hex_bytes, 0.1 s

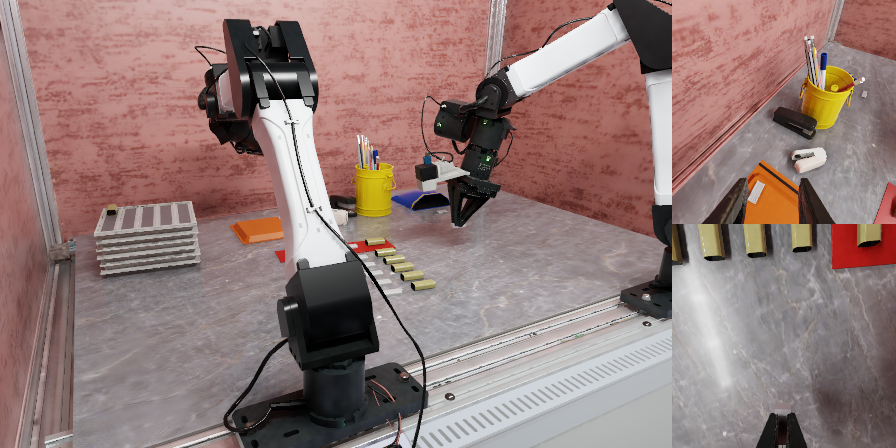R 238 292 883, -25 97 -6, -22 0 98, 9. L -110 174 1006, 47 39 79, 86 0 -51, 37. Camera 360, 0 32 95, 100 0 0

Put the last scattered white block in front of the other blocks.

8457C882C8067F680BF868087F87FF80980180197A
